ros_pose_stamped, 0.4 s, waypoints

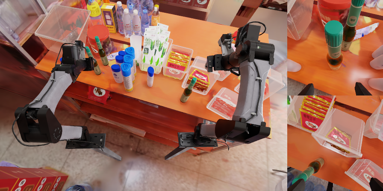R 274 -350 306, 49 1 -87, 3 -100 0, 92. L 393 300 199, 75 0 -66, 0 -100 0, 59. Camera -158 -9 859, 45 -1 -89, -1 -100 0
right_pose: {position: {x: 0.2737, y: -0.3504, z: 0.3061}, orientation: {x: -0.968, y: -0.013, z: -0.251, w: 0.002}}
right_gripper: {position: 0.0920}
left_pose: {position: {x: 0.3928, y: 0.2996, z: 0.1994}, orientation: {x: 0.911, y: 0.000, z: 0.412, w: 0.001}}
left_gripper: {position: 0.0592}

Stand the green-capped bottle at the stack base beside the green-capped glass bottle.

right_pose: {position: {x: 0.2736, y: -0.3503, z: 0.3062}, orientation: {x: -0.968, y: -0.013, z: -0.251, w: 0.002}}
left_pose: {position: {x: 0.4709, y: 0.2982, z: 0.1756}, orientation: {x: 0.910, y: 0.003, z: 0.414, w: 0.002}}
left_gripper: {position: 0.0589}
